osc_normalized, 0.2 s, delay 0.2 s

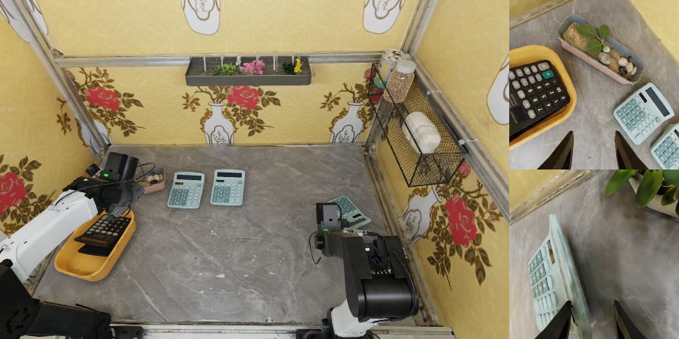R 311 -377 30, 50 -48 -72, -82 1 -58, 41. L 345 287 186, 55 29 -78, 72 -64 27, 41. Camera -149 -120 859, 67 3 -75, 2 -100 -3

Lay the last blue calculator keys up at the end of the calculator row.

[0.034, 0.021, 0.066, 0.008, -0.004, -0.001, 1.00, 0.000, 0.000, 0.000, 0.000, 0.000, 0.000, 0.12]
